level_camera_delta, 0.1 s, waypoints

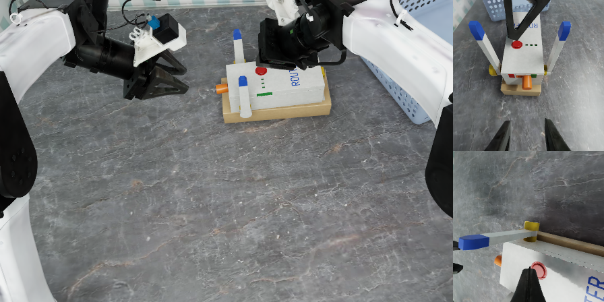R 9 595 498, -54 78 31, 84 50 19, 0. L -137 591 463, 78 62 6, 8 0 -100, 35. Camera 713, -8 88 47, 100 9 0

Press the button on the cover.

R502505500498502499500 L500500501500500500501
